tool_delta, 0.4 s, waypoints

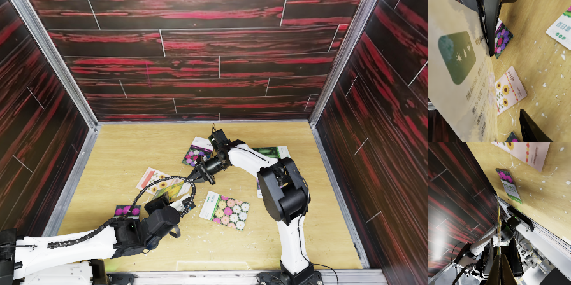R -104 725 416, -87 35 -35, 48 76 -44, 3. L -164 733 349, 9 49 87, 42 77 -48, 41. Camera 883, -1 77 63, 100 1 0

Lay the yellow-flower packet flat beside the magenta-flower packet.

R504504499501498502497 L504497500502502498459
